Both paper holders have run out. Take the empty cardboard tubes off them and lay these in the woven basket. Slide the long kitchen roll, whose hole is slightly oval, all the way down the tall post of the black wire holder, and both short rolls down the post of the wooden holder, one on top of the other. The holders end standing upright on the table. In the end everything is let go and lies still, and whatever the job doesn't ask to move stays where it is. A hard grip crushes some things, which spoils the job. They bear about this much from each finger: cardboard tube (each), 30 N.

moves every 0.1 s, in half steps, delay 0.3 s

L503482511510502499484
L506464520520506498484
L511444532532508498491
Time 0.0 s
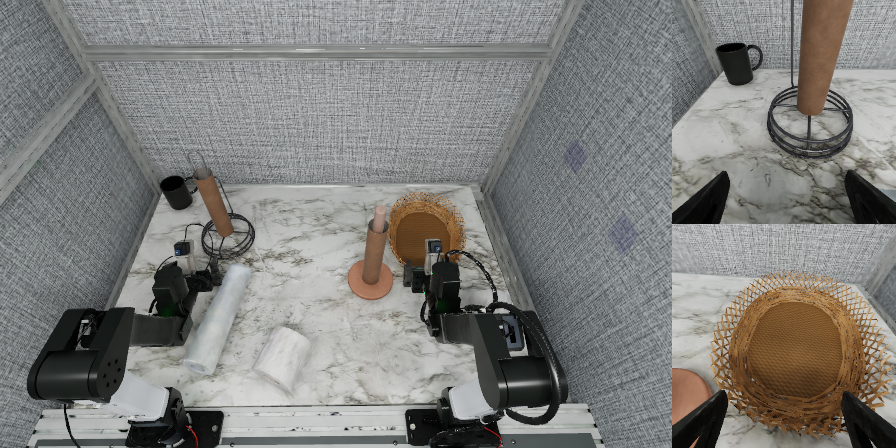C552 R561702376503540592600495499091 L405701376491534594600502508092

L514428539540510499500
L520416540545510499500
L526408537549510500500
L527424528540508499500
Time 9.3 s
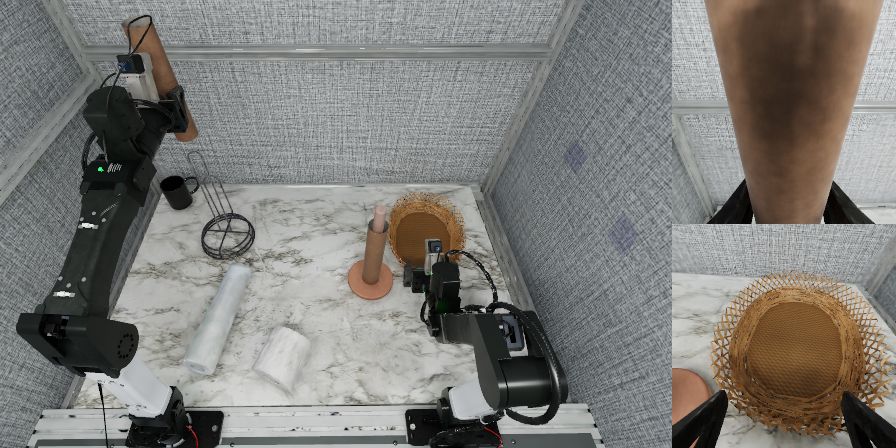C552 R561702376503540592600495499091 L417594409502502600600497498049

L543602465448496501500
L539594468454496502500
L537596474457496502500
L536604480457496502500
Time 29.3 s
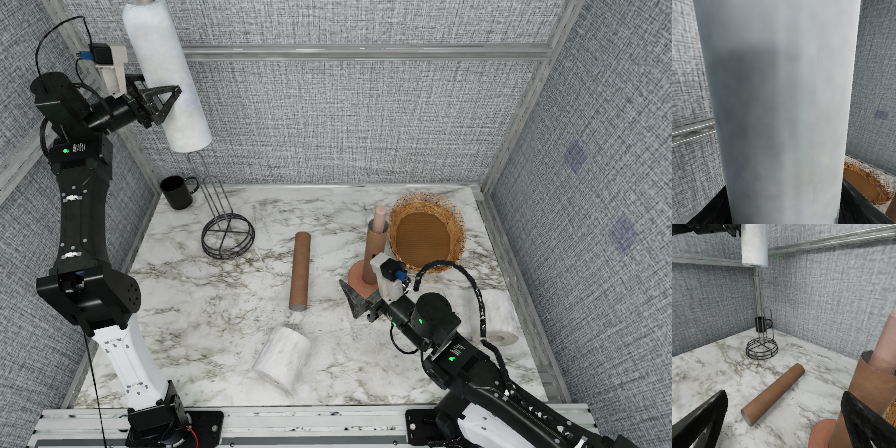C552 R510656341435501576576500565091 L416593413572490568568494427067

L496490500
L497496501
L498502503
L498504503
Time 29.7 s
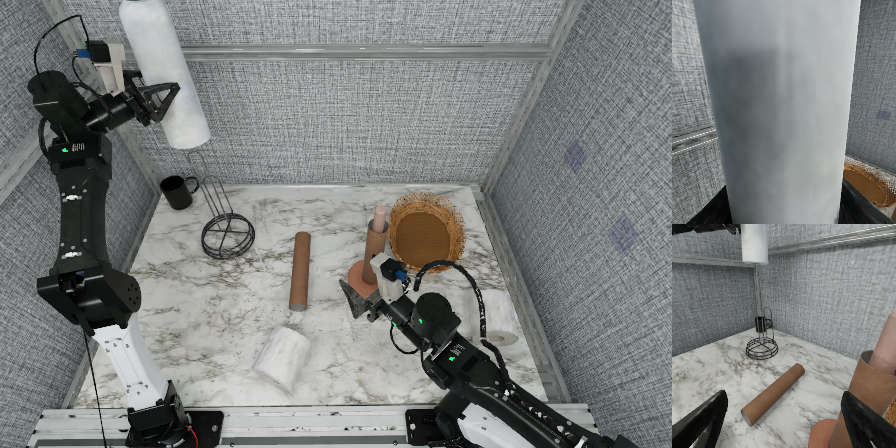C552 R510656341435501576576500565091 L416591413572488568569498427067

L499504502
L499504502
L500504500
L502504501
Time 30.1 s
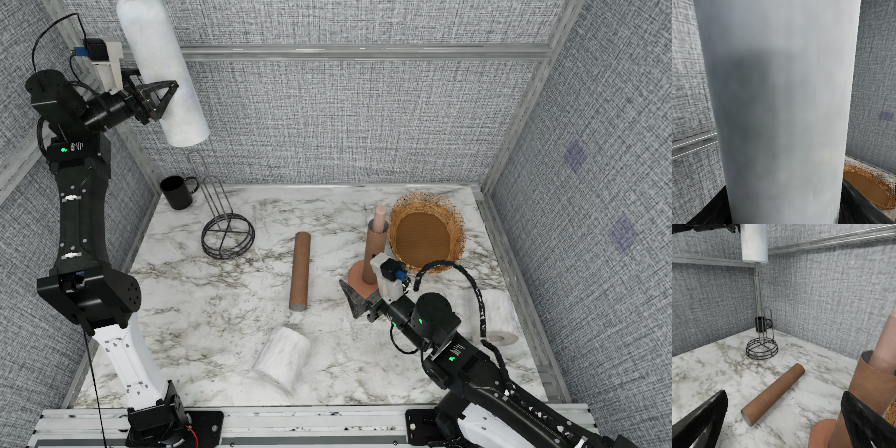C552 R510656341435501576576500565091 L415590413571488569569499428067

hold
hold
hold
hold
hold
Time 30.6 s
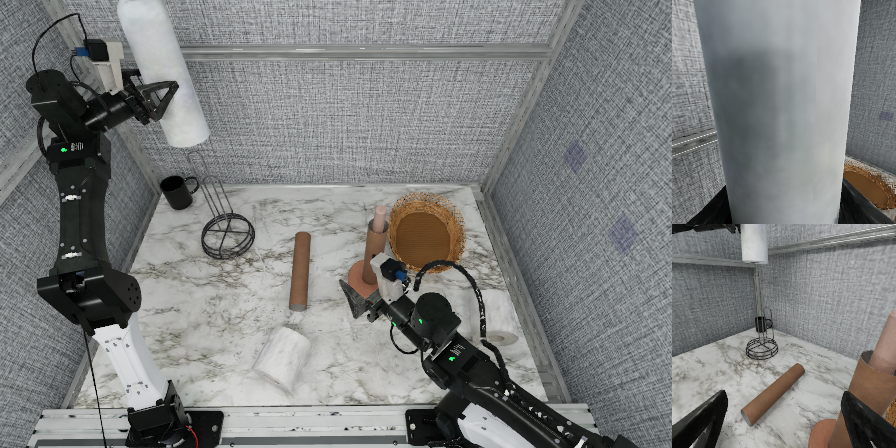C552 R510656341435501576576500565091 L415590413571488569570498428067

L497504498506500499490
L493508496510500499490
L493516493510500499490
L494500480513500498490
L501476463518500502490
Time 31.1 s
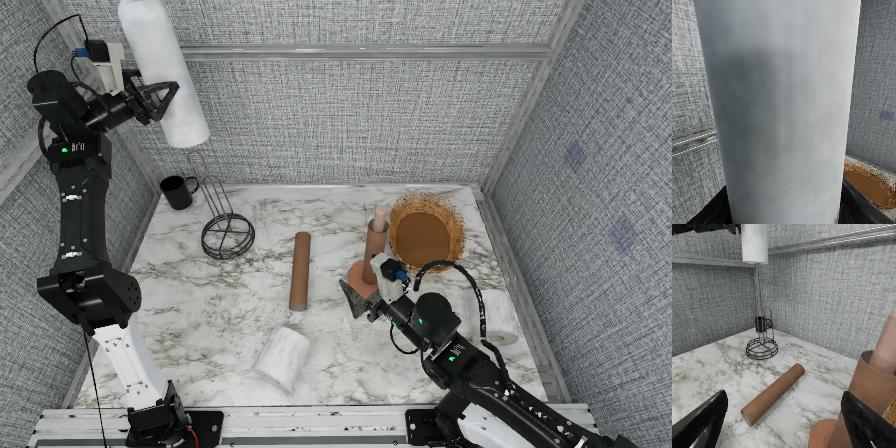C552 R510656341435501576576500565091 L415592414571488569570498428067

L507468455520502503490
L505478461517502503490
L505486465513502501490
L506498471511502502490
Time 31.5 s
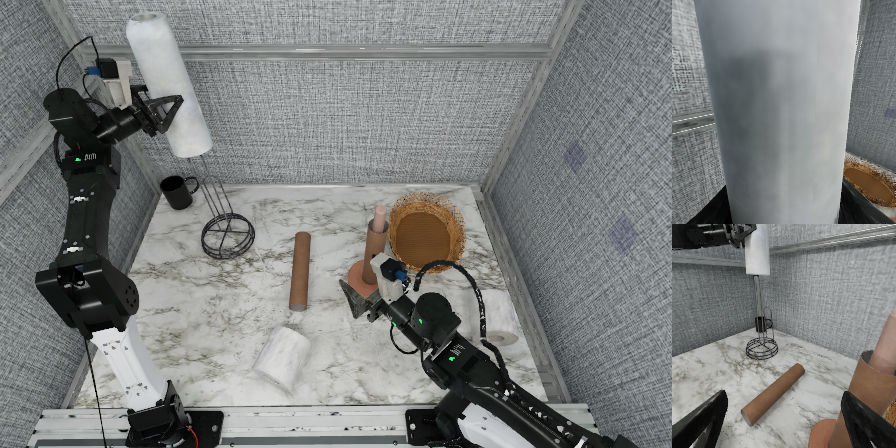C552 R510656341435501576576500565091 L413601417570488570570496429067

L506510475506502501490
L503522480
L502532485
L503538488
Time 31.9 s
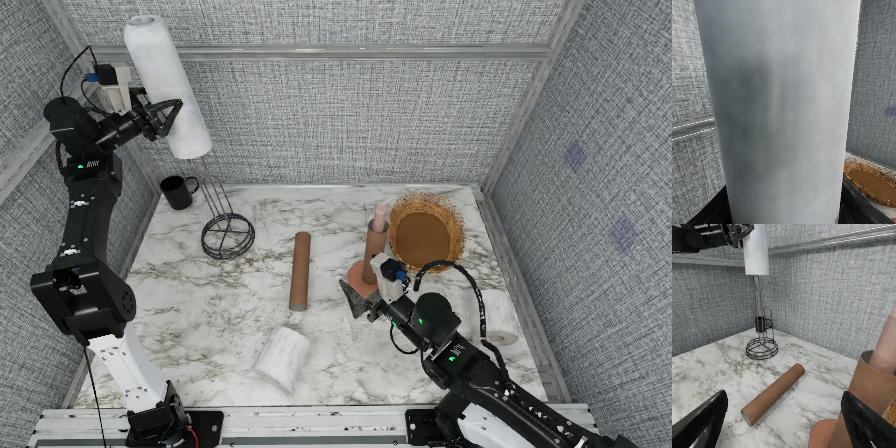C552 R510656341435501576576500565091 L413601414570484569570501429067

L502532485
L505530477510502504490
L506530471516502505490
L507540469517502506490
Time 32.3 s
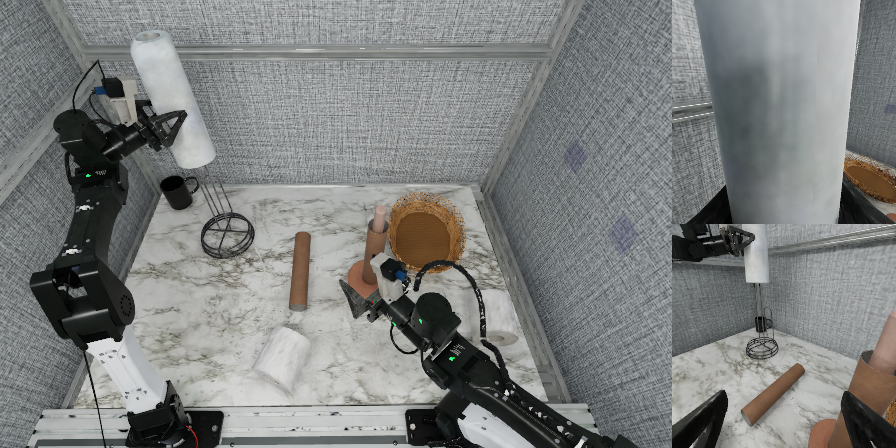C552 R510656341435501576576500565091 L413611416570487570570495429067

L507542469517502506490
L507520469517502506490
L507530474514502504490
L506536475514502504490
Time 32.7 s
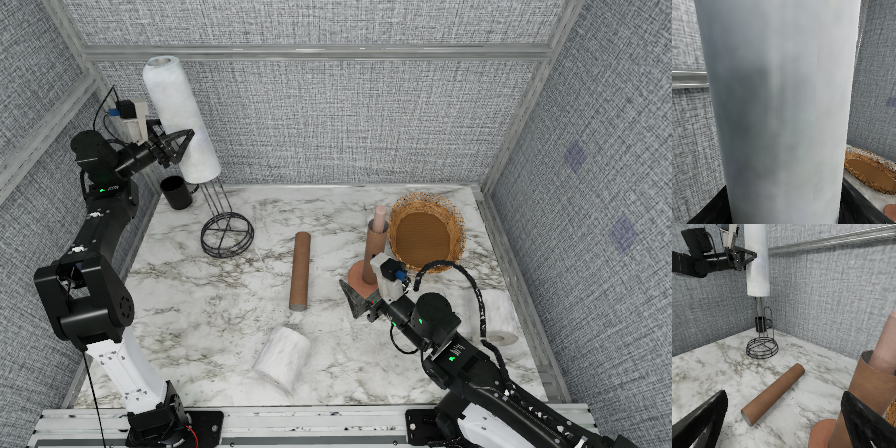C552 R510656341435501576576500565091 L413622415570486570570496429067

L507528476512502503490
L505538480511502502490
L506548483511502502490
L505544484508504502490
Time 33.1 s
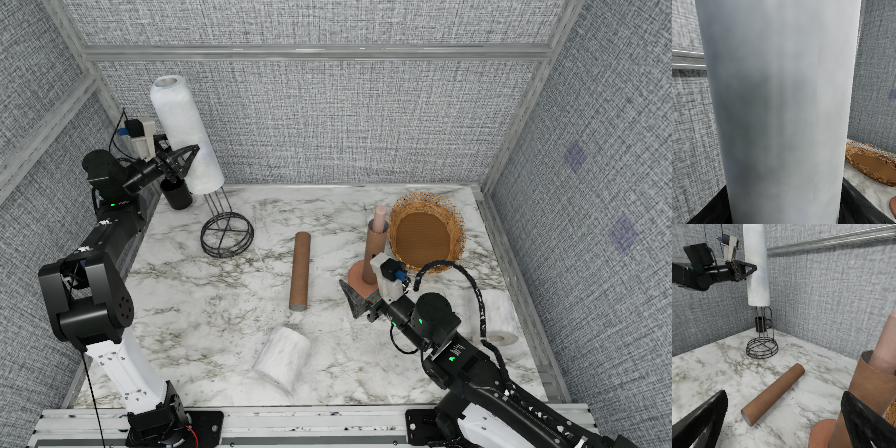C552 R510656341435501576576500565091 L413632414570486570571498429067

L504560490506504501490
L504570490
L505560489
L505568489
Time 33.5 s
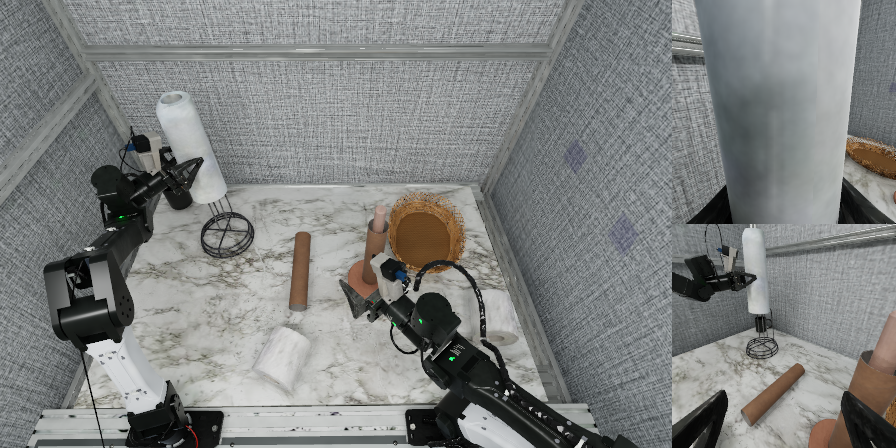C552 R510656341435501576576500565091 L413639413570484570571500429067

L505566489
L504552486506502501490
L503564488
L503568488
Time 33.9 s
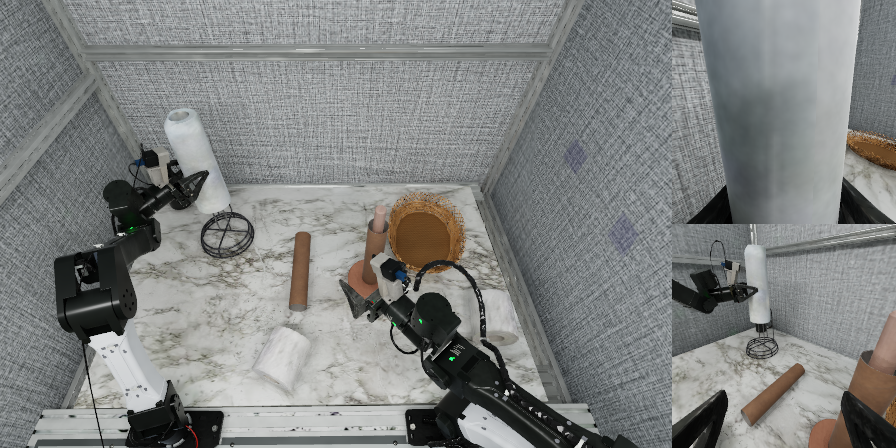C552 R510656341435501576576500565091 L413650413570484570571501429067

L503554488
L503560488
L503554488
L503552488
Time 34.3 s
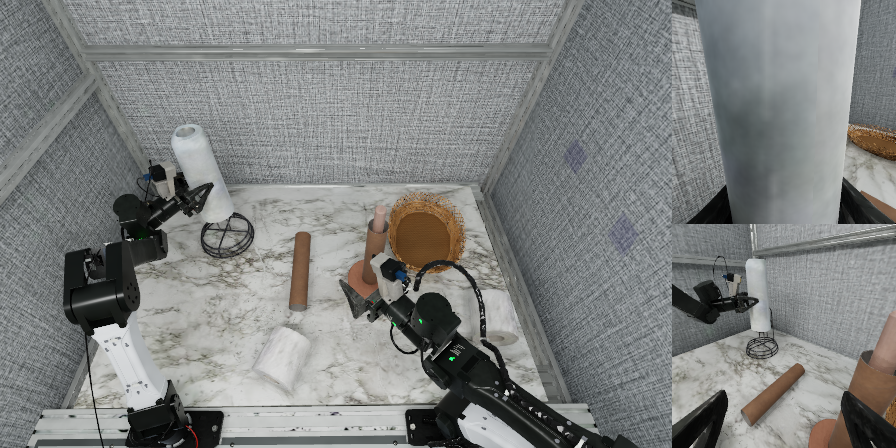C552 R510656341435501576576500565091 L413660413570484570571501429067

L503540488
L503534488502504501490
L503526488
L503526488500504500490
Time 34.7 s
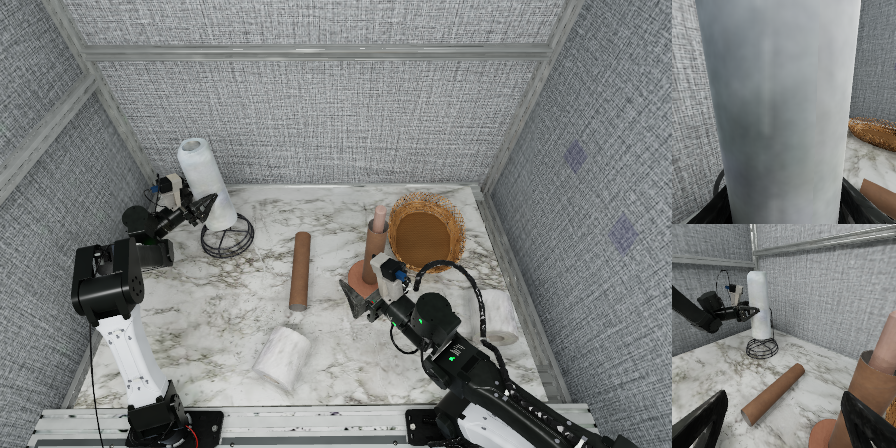C552 R510656341435501576576500565091 L413670413570484570571501429067

L505528489
L505526489
L506526487
L505530489
